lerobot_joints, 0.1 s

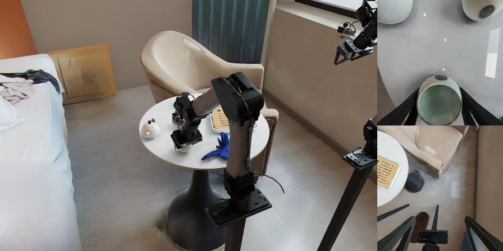R joints -12 76 99 -85 -5 -12, 273 -350 302, 46 0 -89, 2 -100 1, 92. L joints 8 94 49 -20 2 2, 350 358 22, 41 3 -91, 8 -100 0, 66. Camera -483 705 761, 75 -33 -58, -41 -91 -1
{"right_j1.pos": -12.3, "right_j2.pos": 76.4, "right_j3.pos": 98.7, "right_j4.pos": -84.8, "right_j5.pos": -5.1, "right_j6.pos": -12.1, "right_grip.pos": 100, "left_j1.pos": 7.5, "left_j2.pos": 94.0, "left_j3.pos": 48.9, "left_j4.pos": -20.1, "left_j5.pos": 1.8, "left_j6.pos": 2.3, "left_grip.pos": 72}

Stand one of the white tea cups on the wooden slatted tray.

{"right_j1.pos": -12.3, "right_j2.pos": 76.4, "right_j3.pos": 98.7, "right_j4.pos": -84.8, "right_j5.pos": -5.1, "right_j6.pos": -12.1, "right_grip.pos": 100, "left_j1.pos": 6.9, "left_j2.pos": 92.1, "left_j3.pos": 51.3, "left_j4.pos": -24.2, "left_j5.pos": 1.5, "left_j6.pos": 1.8, "left_grip.pos": 66}
